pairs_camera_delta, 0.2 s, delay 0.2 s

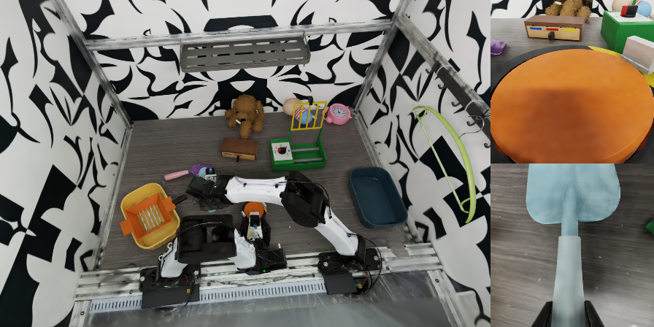R -133 147 974, -25 23 94, 96 -9 27, 23. L 32 211 945, -1 -65 76, 100 -3 -1, 62. Camera 940, -2 -56 -83

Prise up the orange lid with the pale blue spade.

R: position x=+32 y=-34 z=-8 rotation rx=-2.2 ry=-9.1 rz=-15.1 grip=-23 | L: position x=-2 y=-2 z=+1 grip=-41
